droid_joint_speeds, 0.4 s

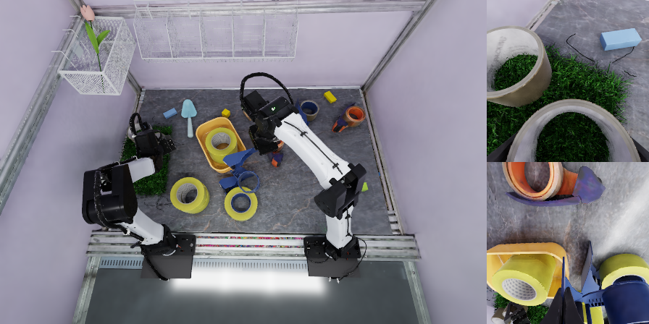R joints 38 119 121 -84 -2 106, 330 -32 177, 9 13 -99, -92 -37 -13, 3. L joints 10 103 44 17 -10 -9, 420 408 35, 69 30 -66, 40 -92 0, 91. Camera 0 0 851, 38 3 -93, 2 -100 -3

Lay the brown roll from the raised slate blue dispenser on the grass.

[0.00, 0.00, 0.00, 0.00, 0.00, 0.00, 1.00, -0.05, -0.42, -0.16, -0.28, -0.04, -0.04, 0.00]
